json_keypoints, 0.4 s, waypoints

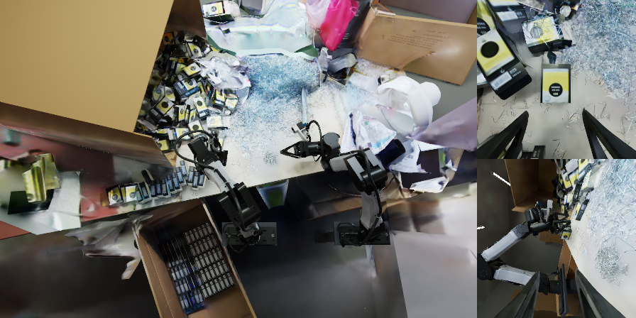R 331 90 103, -8 100 -2, 19 0 -98, 48. L 342 380 56, 49 -9 -87, -17 -98 1, 78. Camera -53 281 1437, 26 0 -97, -1 -100 0
{"right": {"points": [340.6, -29.5, 105.0, 324.4, 90.1, 136.6, 337.0, 90.1, 69.7]}, "left": {"points": [284.0, 390.6, 159.9, 333.8, 331.6, 55.9, 350.7, 427.7, 55.2]}}

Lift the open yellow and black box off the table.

{"right": {"points": [344.1, -21.9, 103.7, 326.7, 97.1, 136.9, 337.5, 97.9, 69.6]}, "left": {"points": [284.0, 390.5, 159.9, 333.9, 332.0, 55.9, 350.6, 427.3, 55.3]}}
